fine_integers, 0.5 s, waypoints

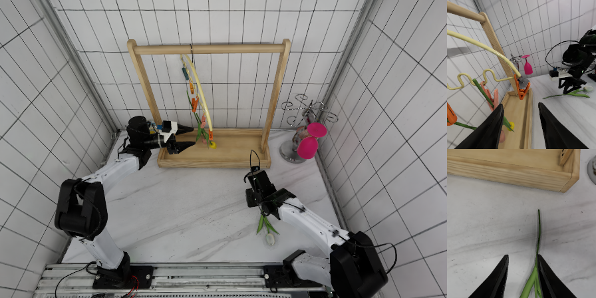R 279 -184 98, 56 10 -82, 16 -99 -1, 40. L 408 64 309, 17 -98 -1, -93 -16 -32, 53. Camera -134 -53 879, 64 0 -76, -1 -100 0
27895,-18405,9836,-29361,-2347,-9226,4001,40826,6394,30927,11922,-13917,15653,5305

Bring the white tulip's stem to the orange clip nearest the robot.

25590,-20119,9564,-31606,-1258,-8508,3978,40507,5897,30636,11826,-13867,15337,5366
